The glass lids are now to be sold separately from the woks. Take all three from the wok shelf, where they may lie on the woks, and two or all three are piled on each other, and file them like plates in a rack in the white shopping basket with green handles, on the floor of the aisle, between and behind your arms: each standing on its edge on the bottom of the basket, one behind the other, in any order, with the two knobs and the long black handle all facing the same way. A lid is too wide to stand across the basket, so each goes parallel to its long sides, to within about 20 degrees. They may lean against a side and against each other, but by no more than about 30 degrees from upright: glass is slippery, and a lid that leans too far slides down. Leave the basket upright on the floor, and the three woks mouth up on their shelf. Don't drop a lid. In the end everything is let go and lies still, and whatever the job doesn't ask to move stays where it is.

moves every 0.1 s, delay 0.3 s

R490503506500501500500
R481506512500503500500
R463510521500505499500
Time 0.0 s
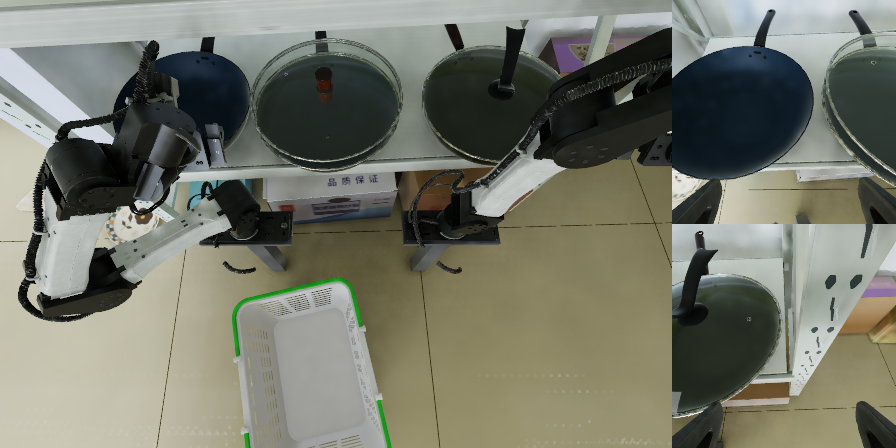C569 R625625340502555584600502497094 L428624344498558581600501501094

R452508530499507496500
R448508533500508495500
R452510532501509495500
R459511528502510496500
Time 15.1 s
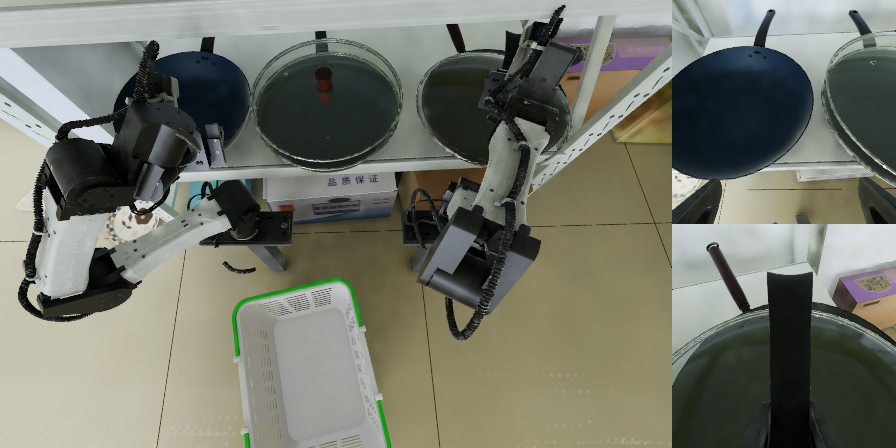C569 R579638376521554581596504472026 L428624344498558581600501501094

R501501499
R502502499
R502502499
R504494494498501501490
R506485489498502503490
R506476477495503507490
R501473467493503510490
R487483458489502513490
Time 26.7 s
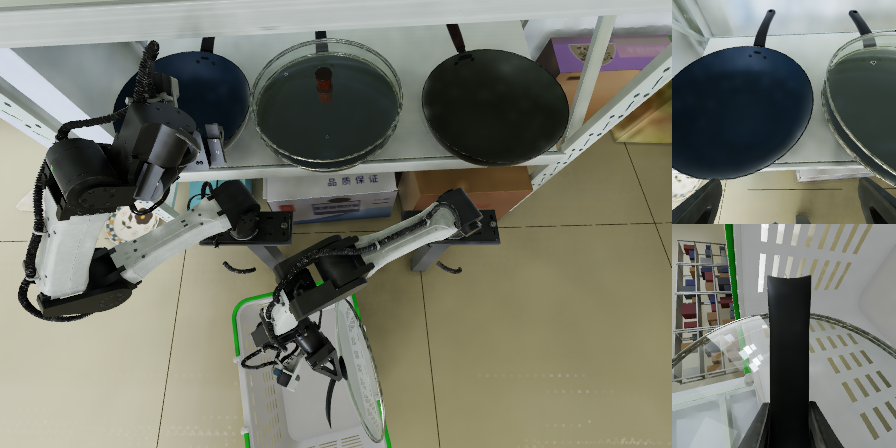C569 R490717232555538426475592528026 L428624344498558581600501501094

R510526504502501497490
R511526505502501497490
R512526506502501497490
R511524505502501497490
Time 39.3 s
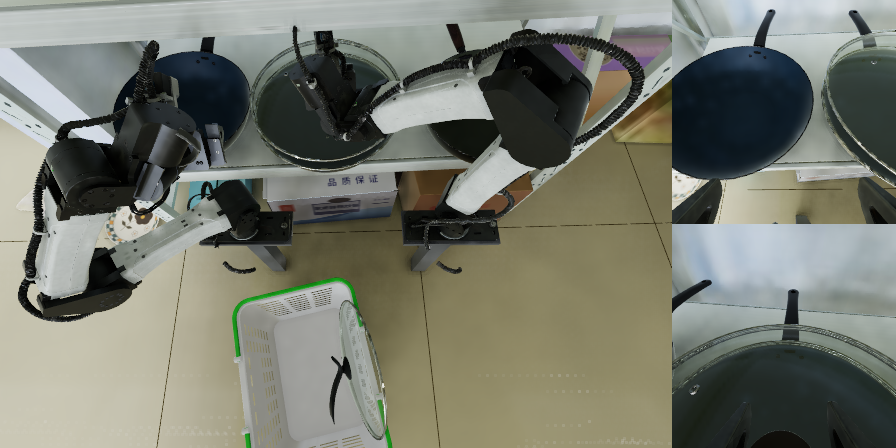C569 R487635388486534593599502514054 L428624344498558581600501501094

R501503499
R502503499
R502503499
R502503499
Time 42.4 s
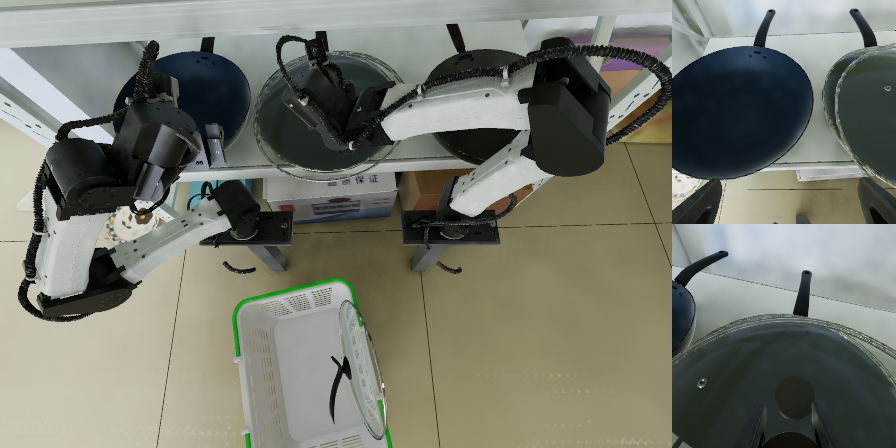C569 R487634374482543589597492523032 L428624344498558581600501501094

R506462506508508511490
R505463506508507510490
R502465506508506510490
R499466507508505511490
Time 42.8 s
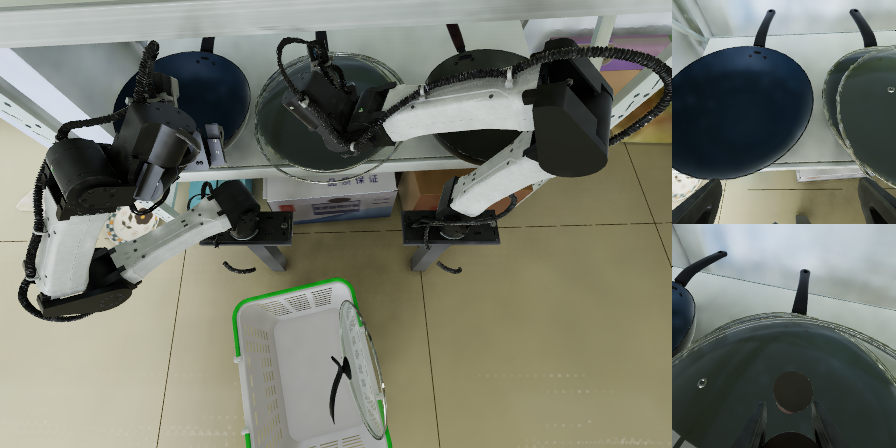C569 R488634373484543589597493521032 L428624344498558581600501501094

R496467507508504512490
R494470507507503512490
R493475506506502511490
R493483504505501509490
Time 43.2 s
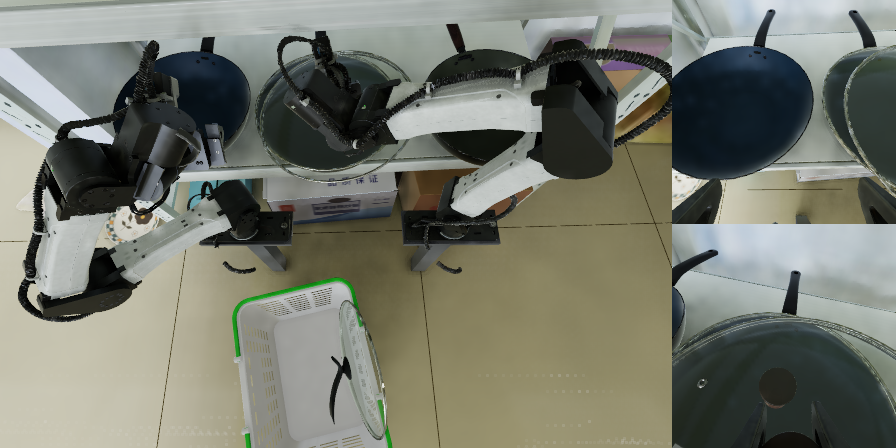C569 R490632373487542590598491519032 L428624344498558581600501501094

R493490503503500507490
R494495502502500505490
R495497501501499504490
R496498501
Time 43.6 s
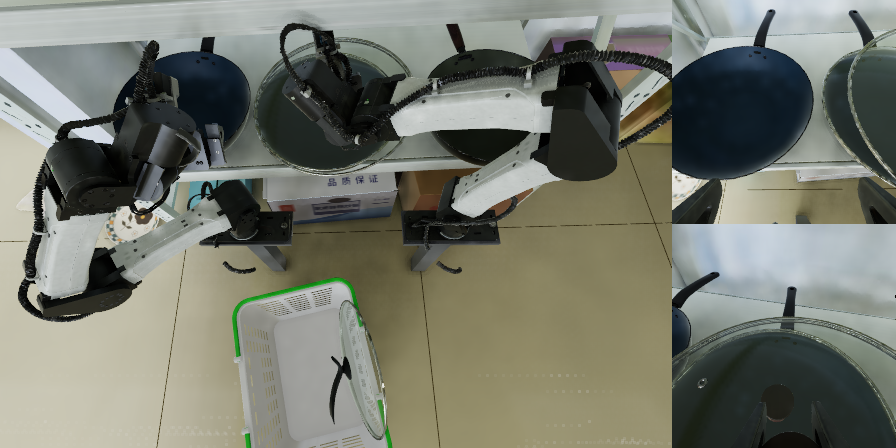C569 R490626375487537592599496516032 L428624344498558581600501501094

R497500500
R498502500
R499503500
R499503499
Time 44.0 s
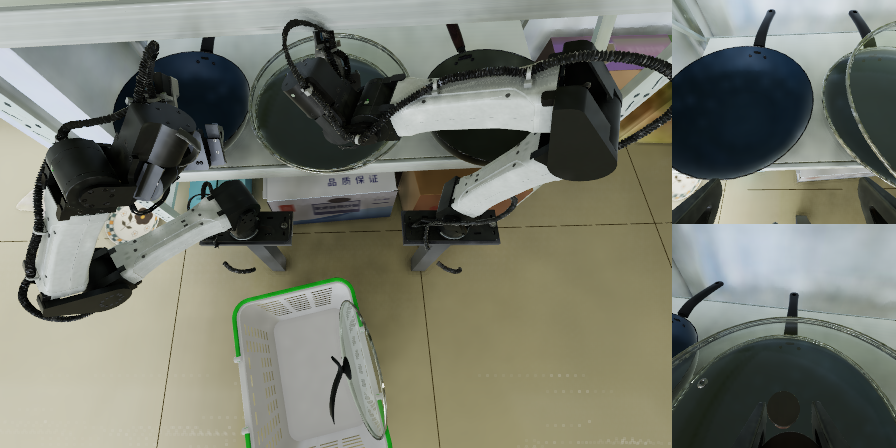C569 R489624375485535593599500516032 L428624344498558581600501501094

R499503499
R501505488501497500490
R502506477503494500490
R506507459506490501490
R510508446508486500490
R511504438510482499490
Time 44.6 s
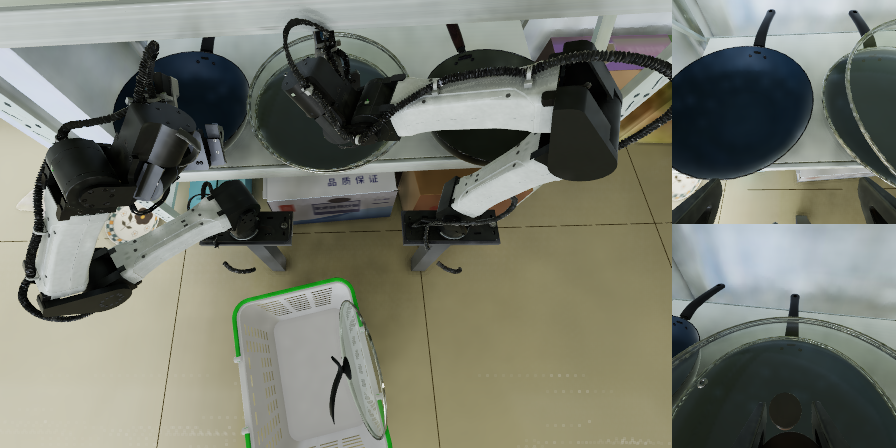C569 R488624373483533593598502518032 L428624344498558581600501501094

R510498437511480499490
R506493437510477498490
R503491437510475496490
R499497436508474492490
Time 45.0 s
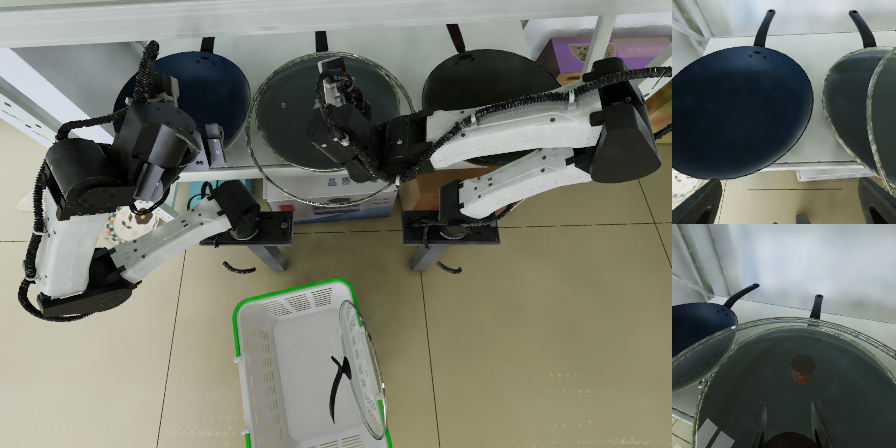C569 R489624355464526589593504537032 L428624344498558581600501501094

R497507435508473487490
R494519435508474483490
R492521434507474483490
R491520435505477486490
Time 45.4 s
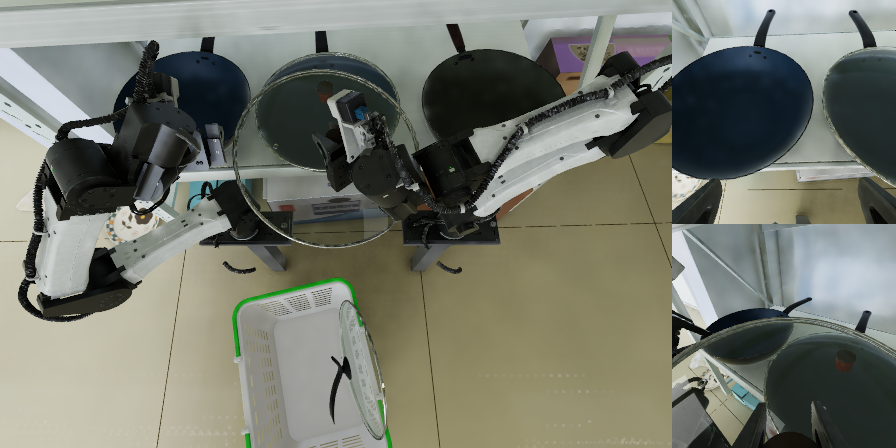C569 R487615332435516574576508564032 L428624344498558581600501501094

R491519436503480488490
R492523437501482488490
R494526438501483488490
R496531435500482487490
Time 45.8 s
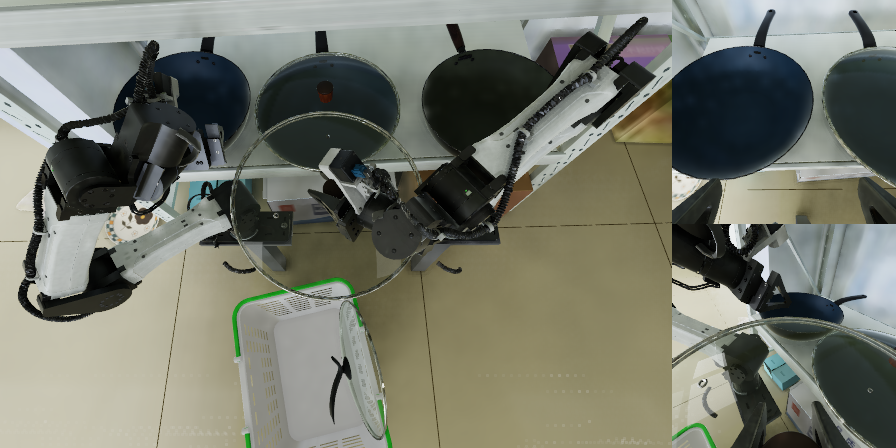C569 R484619306416522550550498586032 L428624344498558581600501501094

R498536431499482486490
R499539428498482484490
R499541428497483484490
R500544430496484483490
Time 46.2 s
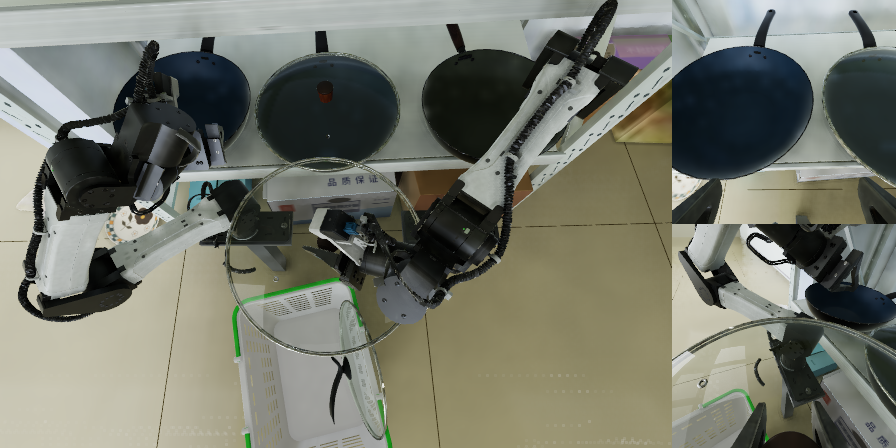C569 R482624287410528533534498594032 L428624344498558581600501501094

R501546431495484483490
R500548430493485483490
R500548428491485483490
R499549427490484483490
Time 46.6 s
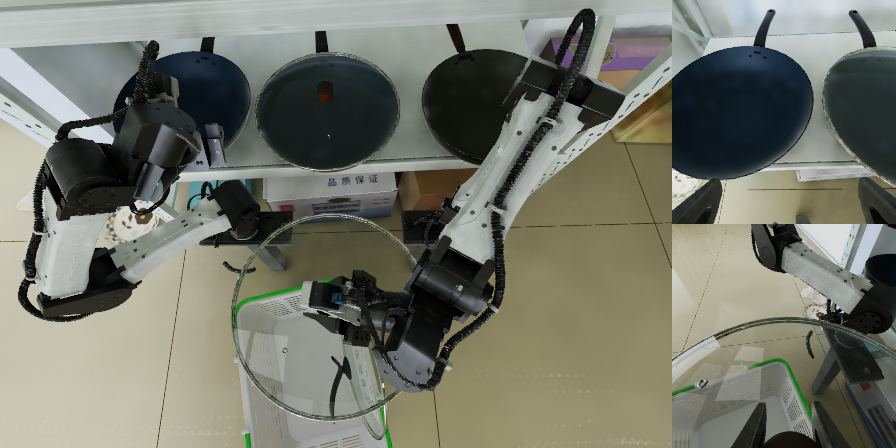C569 R481634264410542514515500599032 L428624344498558581600501501094

R499550427488484482490
R498552427487483481490
R497553427486482479490
R495554427484481477490
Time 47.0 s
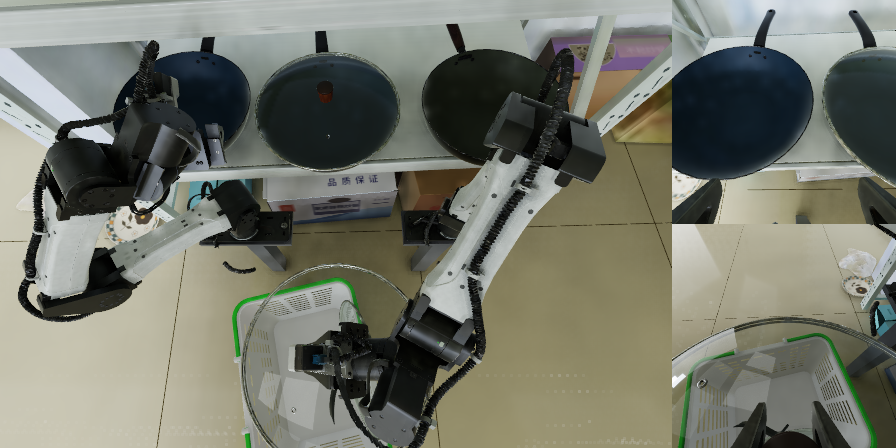C569 R479647243417555497501507600032 L428624344498558581600501501094

R495554428483479476490
R491552436481478474490
R491549442480476473490
R493542452479475473490
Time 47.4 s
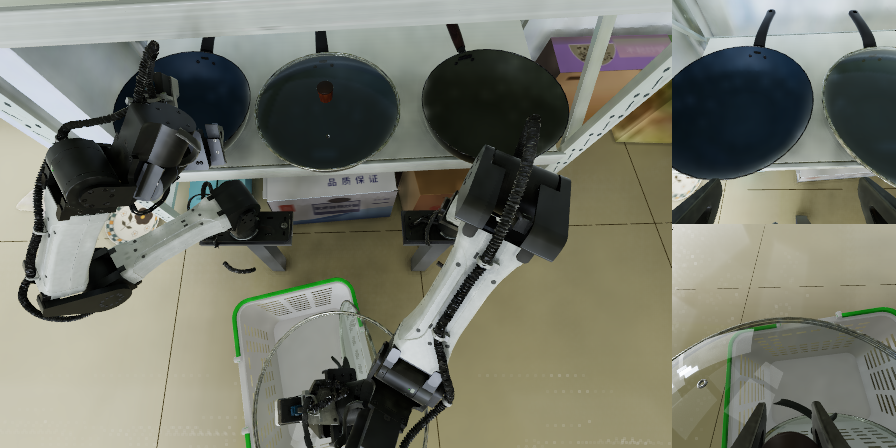C569 R477662222430568477487520597032 L428624344498558581600501501094

R496535459478473473490
R502523470476472473490
R507515478474470473490
R513503490473470472490
